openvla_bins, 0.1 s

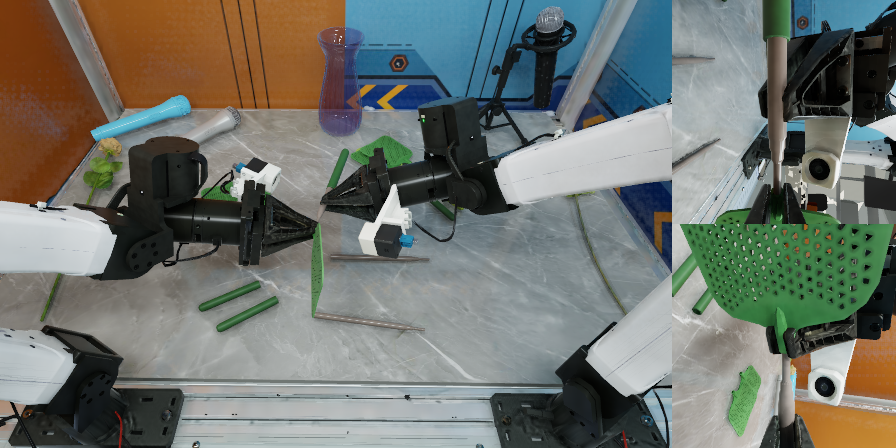R -7 -31 555, -96 20 18, -27 -70 -66, 9. L -37 7 521, 97 8 21, 21 -63 -75, 7. Camera 541, 0 -68 -73

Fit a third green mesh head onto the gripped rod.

129 127 129 128 128 128 0 128 128 128 128 130 130 8
